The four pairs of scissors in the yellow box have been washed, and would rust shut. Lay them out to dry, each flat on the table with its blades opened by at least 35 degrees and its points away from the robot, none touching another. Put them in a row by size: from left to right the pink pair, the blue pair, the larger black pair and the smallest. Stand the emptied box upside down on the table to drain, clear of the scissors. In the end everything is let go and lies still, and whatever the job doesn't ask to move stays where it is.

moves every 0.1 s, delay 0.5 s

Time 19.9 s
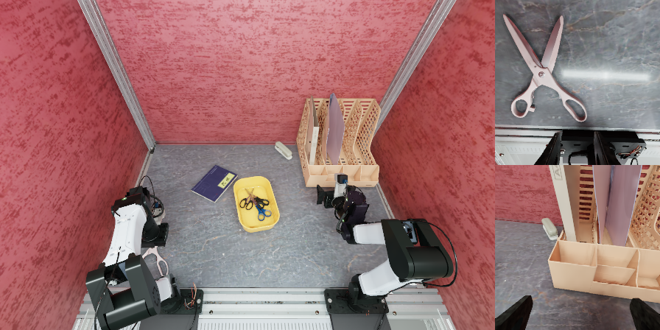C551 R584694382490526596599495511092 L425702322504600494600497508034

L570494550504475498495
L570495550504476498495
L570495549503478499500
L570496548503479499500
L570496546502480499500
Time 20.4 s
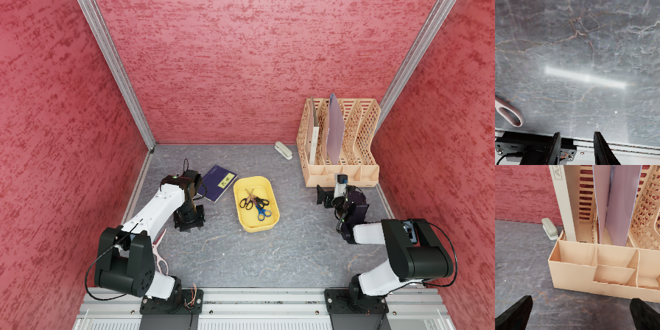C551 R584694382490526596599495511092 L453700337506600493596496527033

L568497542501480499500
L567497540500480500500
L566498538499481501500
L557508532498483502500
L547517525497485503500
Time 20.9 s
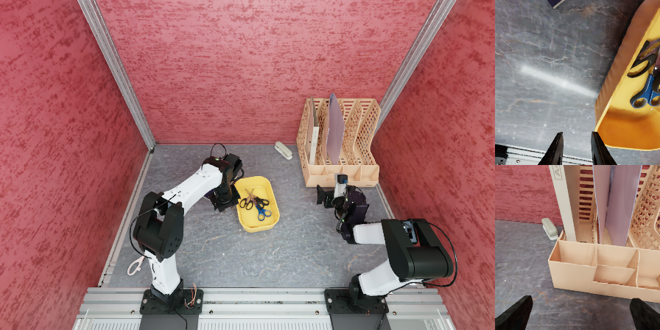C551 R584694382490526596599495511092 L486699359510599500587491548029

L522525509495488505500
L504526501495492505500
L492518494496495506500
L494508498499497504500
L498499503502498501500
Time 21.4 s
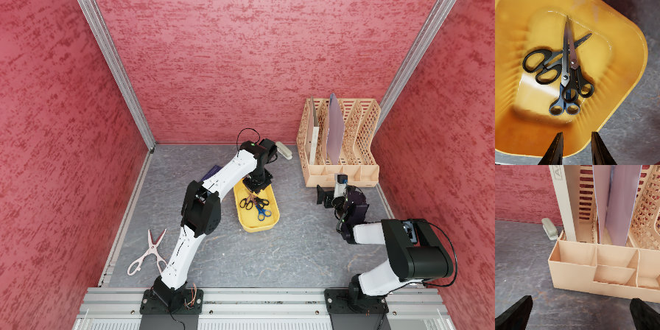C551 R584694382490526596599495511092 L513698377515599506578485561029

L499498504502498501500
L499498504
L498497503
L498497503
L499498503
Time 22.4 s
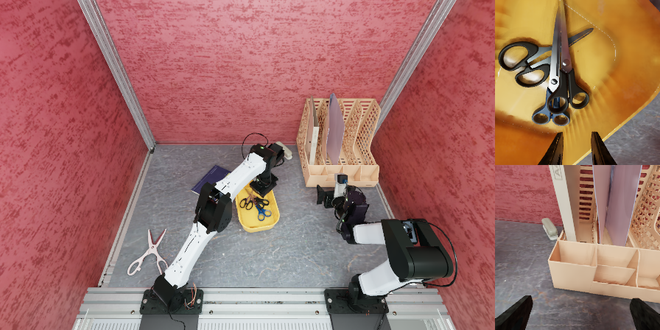C551 R584694382490526596599495511092 L516706377510599502572491568029

hold
hold
L500510497498501501500
L500520495497501502500
L500530494495501504500
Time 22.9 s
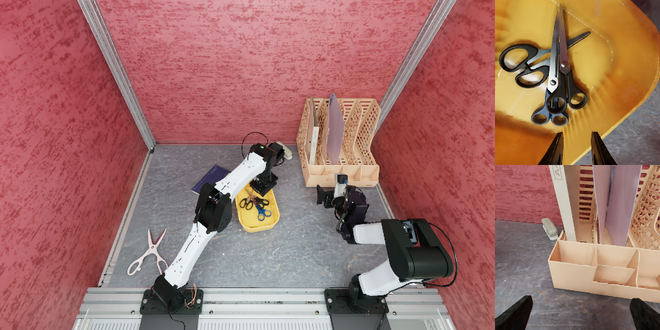C551 R584694382490526596599495511092 L516706378510599503572491568029

L500539493494501505500
L501536495495501504500
L501535495495500504500
L500528496496500504500
L500524497496500503500
L500520497497500502500
L501517497
L501514498498500501500
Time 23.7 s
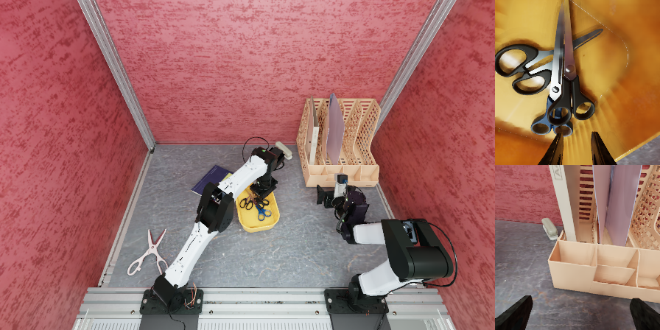C551 R584694382490526596599495511092 L516712376507600499573496568029

L500515497498501502500
L500516496497501502500
L500517496497501502500
L500517496497501502500
L500515497497501502500
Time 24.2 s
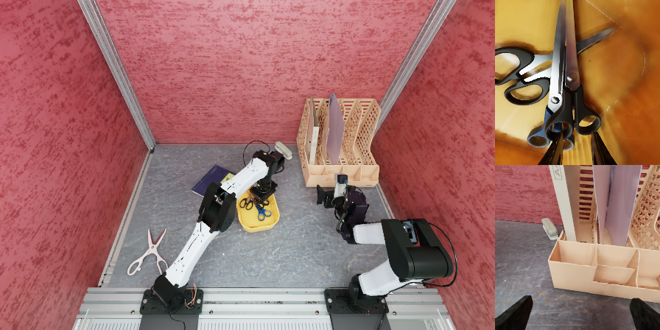C551 R584694382490526596599495511092 L515717376505600497573499569029

L500513497
L500511497
L500510496
L500510496
L500509496
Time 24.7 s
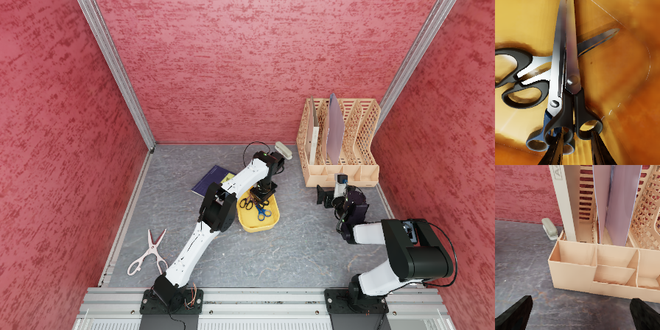C551 R584694382490526596599495511092 L515719376504600496573500569029

L499507496
L499503498
L500503499
L500503499
L500502499
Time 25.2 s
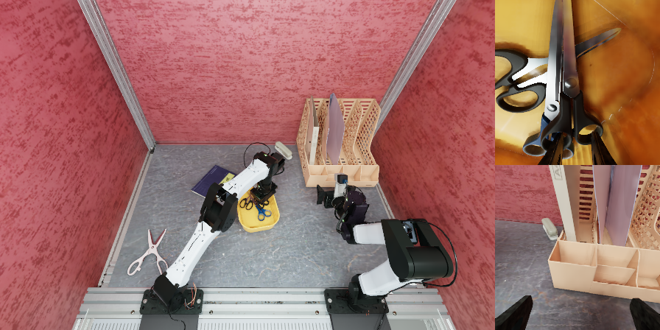C551 R584694382490526596599495511092 L515720376503600495573501569029

L500502499
L500502499
L500502499
L500502499
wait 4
L500500500501500500471
L500501500501500500471
L500500501501500500482
L500500501501500500483
L500500501500499500483
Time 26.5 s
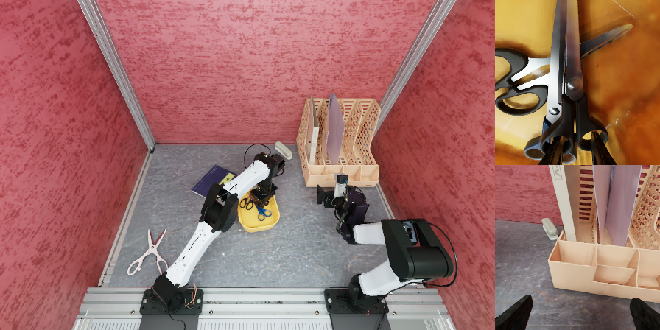C551 R584694382490526596599495511092 L515721375502600494573503568029

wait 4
L500495500
L500491501
L500476501502500498490
L501462501504500497490
L501442501510499492490
L502422503517499486490
L493418487518505485490
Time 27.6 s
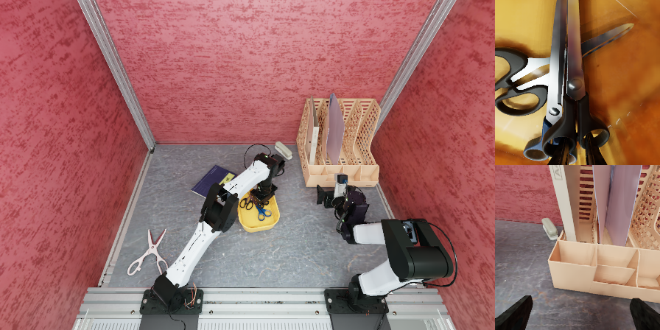C551 R584694382490526596599495511092 L515722375502600494573503568017

L490420478519510485490
L483443461514517489490
L479467451510521494490
L474484444506524498490
L472487443505525499490
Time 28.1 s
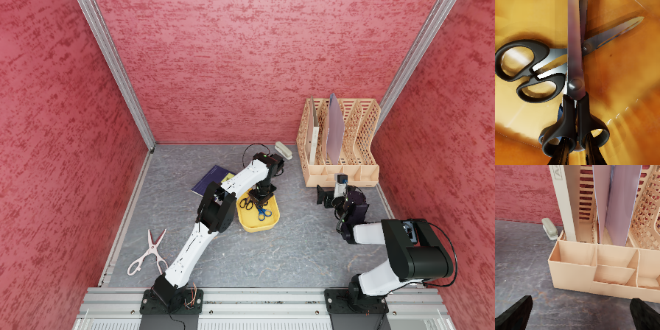C551 R584694382490526596599495511092 L513715372503600495573501568017

L472484445505525499490
L472482445505525498490
L470484443505525499490
L468487441504525500490
L468495443503524501490
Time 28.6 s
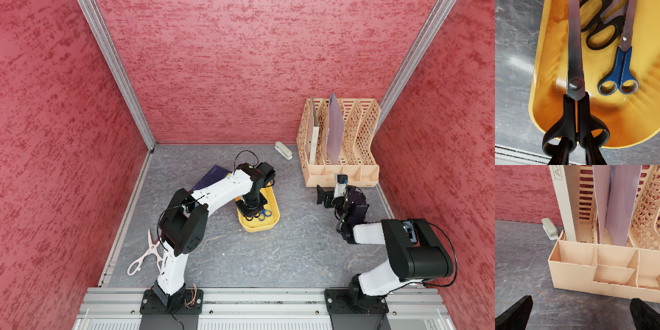C551 R584694382490526596599495511092 L502704349507600498587495550017

L468501445503523502490
L478521465503515501490
L488536485503507499490
L500538503504501497490
L509533511505499494490
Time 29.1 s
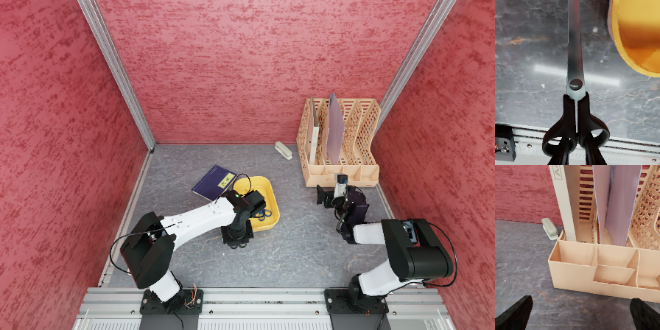C551 R584694382490526596599495511092 L489703321503600495598498518017

L514522514506499493490
L514514513506499493490
L512507512506499494490
L509504511505499495490
L507502510504499495490
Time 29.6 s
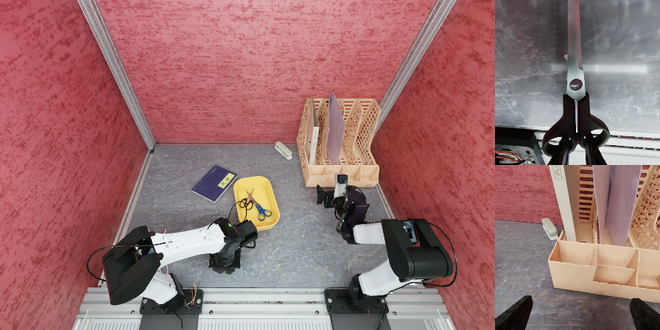C551 R584694382490526596599495511092 L479716305495599492600505501017

L507502510504499496490
L507502509504499496490
L507502509504499496490
L507502509504499496490
L507502509504499496490
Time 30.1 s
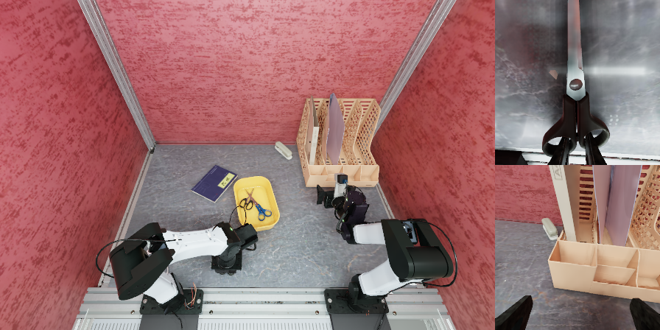C551 R584694382490526596599495511092 L480722306497600493600503501017

L507502509504499496490
L507502509504499496490
L504502505502499498514
L500502500500500500506
L500503500500500500506
L501500501
L503498503
L504499504
L503498503
L503498503
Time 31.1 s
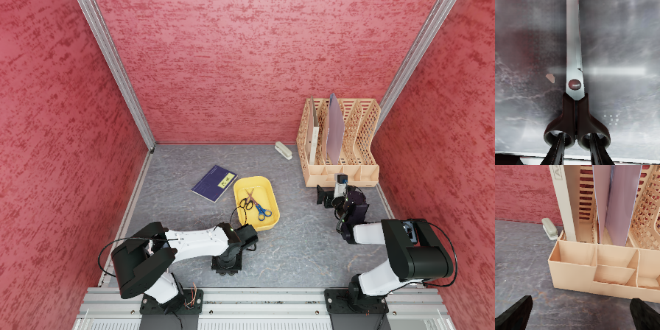C551 R584694382490526596599495511092 L480724306496600492600504500025

L503499503
L503499503
L503498503
L503498503
L503498503
L503498503
L506498506504499496505
L508497510506498494505
L509497510506498493540
L509497509505498494540
L500500500500500500536
L500500500500500500516
L500496501500500499508
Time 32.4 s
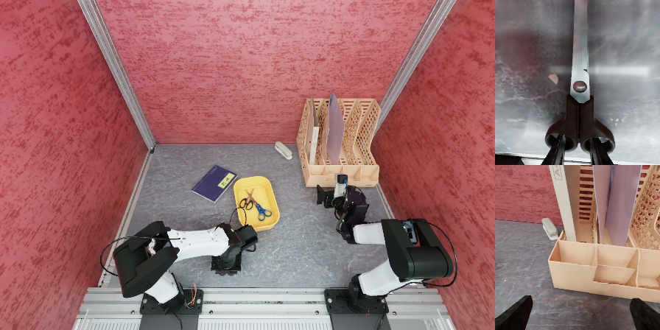C551 R584694382490526596599495511092 L480724306495600492600505500027

L503496501
L505495502500500497500
L504494502500500497500
L504493502500499497500
L504494502500499497500
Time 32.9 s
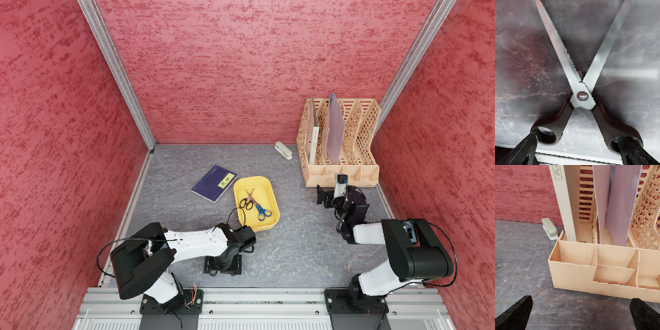C551 R584694382490526596599495511092 L476723306489599494599511500080

L505494502500499497500
L505494501500499497500
L505494501500499497500
L504494502500499497500
L504493502500499497500
L504485502500499497500
L505477502500499497500
L505455502501495495492
L507436504504491492492
L515430516505486489486
L519434526505481489490
L527456542503479491487
L535474552503479492491
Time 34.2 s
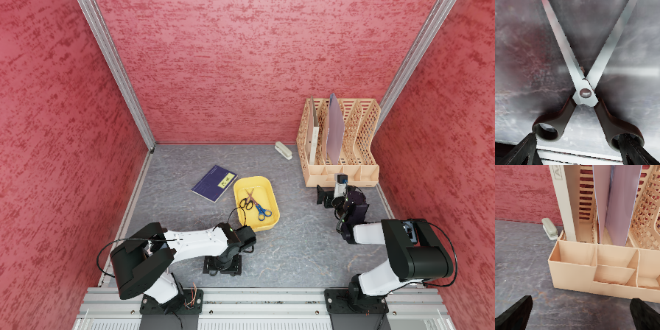C551 R584694382490526596599495511092 L475722305489599492599511499079

L542486560503480492487
L547488564504481490492
L552484569507481487488
L554482571508481486492
L554482571508480486487
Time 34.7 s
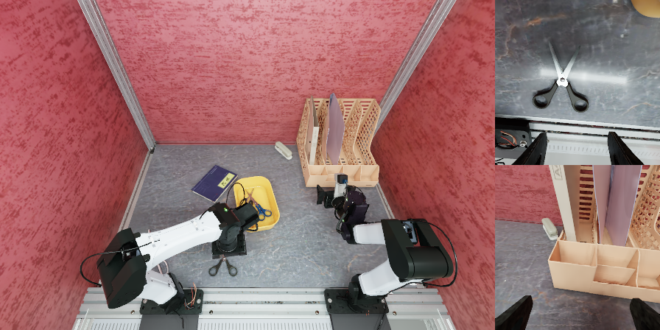C551 R584694382490526596599495511092 L485701316503600499599498516058

L552482571508480486492
L545491563507481487490
L538498555506483489494
L524504536504488492500
L514504523503492493500
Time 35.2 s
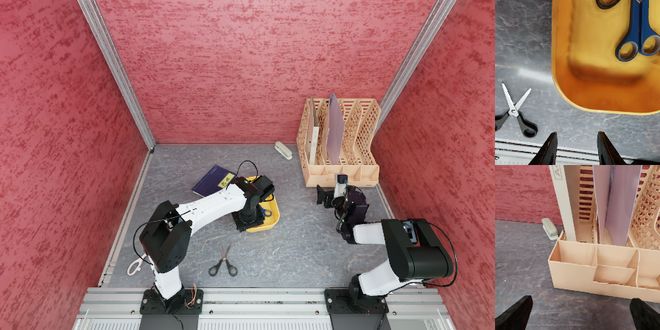C551 R584694382490526596599495511092 L503701341509599504593490536039

L506496514503494494500
L504490512503495494500
L502490510503496495500
L501490509502497496500
L500490508502497496500
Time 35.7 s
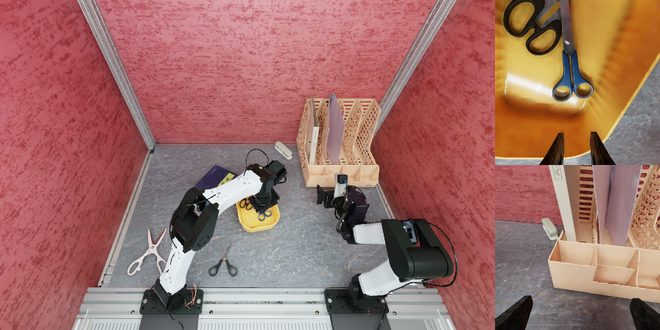C551 R584694382490526596599495511092 L517705360516598510584481550027

L501489508502497496500
L501489507502497497500
L502490505502498497500
L503490503502499498500
L503490503502500498500
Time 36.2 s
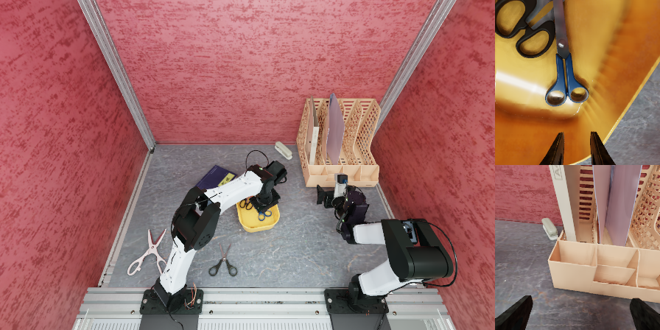C551 R584694382490526596599495511092 L518706361518598512583478552027

L502490503
L502491502
L501493501
L500495500
L500496500
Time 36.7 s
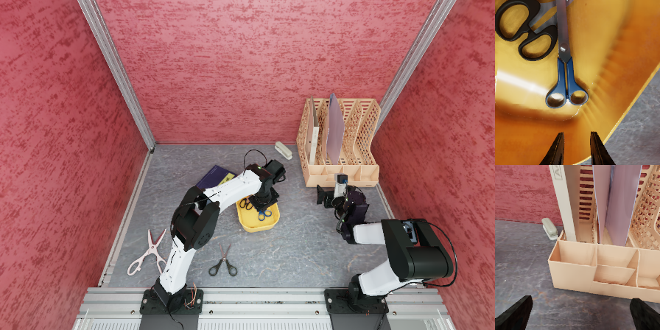C551 R584694382490526596599495511092 L518706363519597512581477554027

L500498500
hold
hold
hold
L499504499499500503500
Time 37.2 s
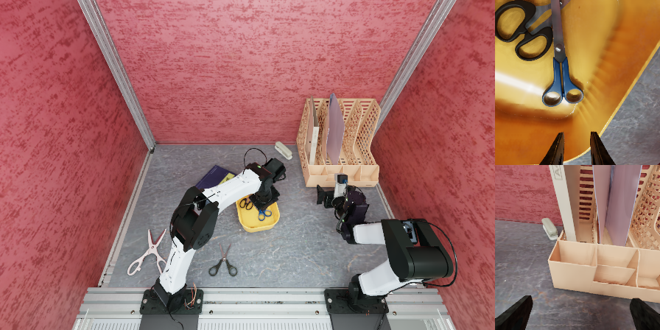C551 R584694382490526596599495511092 L518704363520597513581476554027

L497507498497501506500
L497517498495501508500
L495531496493501511500
L493549494491501513500
L491557492489501514500
L492553493490501512500
L494545495492501511500
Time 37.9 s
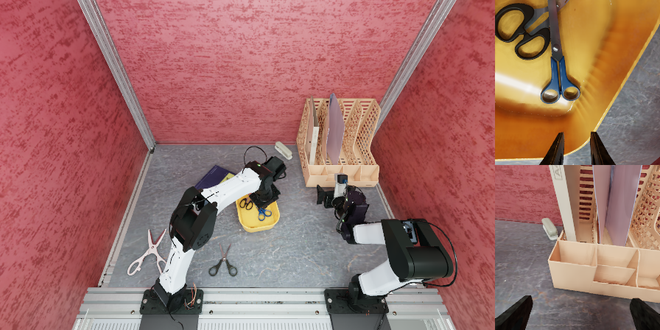C551 R584694382490526596599495511092 L519700364522596515580474553027

L495536496494501509500
L495530496495501508500
L494525495496501507500
L494522495496501506500
L493521495496501506500
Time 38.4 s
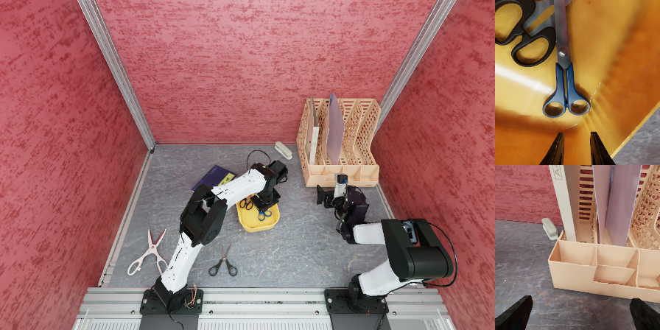C551 R584694382490526596599495511092 L518712364513599507582485555027

L494521495496501506500
L494521494496501506500
L494521494496501506500
L494519494497501506500
L495512495498501504500
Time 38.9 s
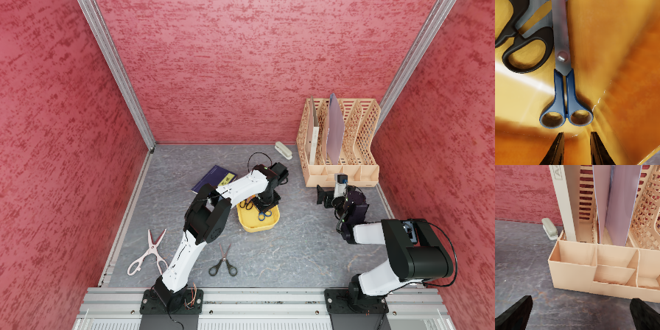C551 R584694382490526596599495511092 L519715364511599506582487555027

L497504497
L499501497
L499500497
L499500497
L499500497
L499500498
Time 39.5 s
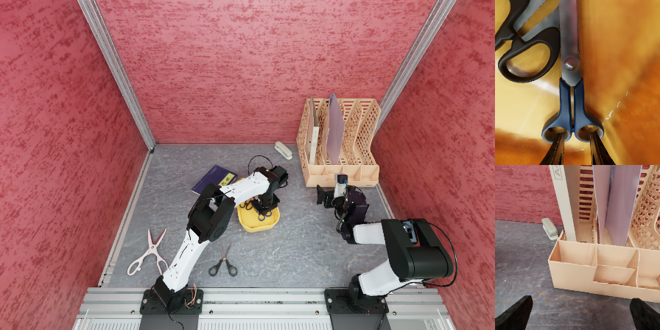C551 R584694382490526596599495511092 L517720363507600503583493555027

hold
hold
L500498501
L501498501
L501498501
L501498501
